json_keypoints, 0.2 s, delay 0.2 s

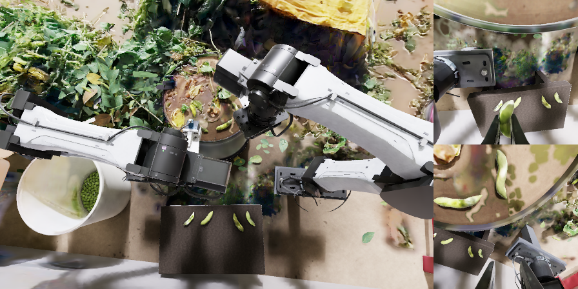R 106 -44 371, -3 2 -100, 53 -85 -3, 28. L -12 103 327, 3 -3 -100, -3 -100 3, 13. Camera -71 5 927, 22 7 -97, 9 -99 -6
{"right": {"points": [109.3, -46.4, 490.6, 93.3, -23.4, 371.5, 118.5, -63.9, 369.9]}, "left": {"points": [-16.1, 106.5, 447.3, -12.9, 86.9, 327.8, -11.9, 119.7, 327.0]}}

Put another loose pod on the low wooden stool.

{"right": {"points": [130.5, -18.9, 507.6, 116.7, 2.9, 387.9, 142.0, -38.6, 387.3]}, "left": {"points": [-67.0, 79.8, 404.2, -67.3, 62.5, 284.4, -60.1, 92.4, 284.0]}}
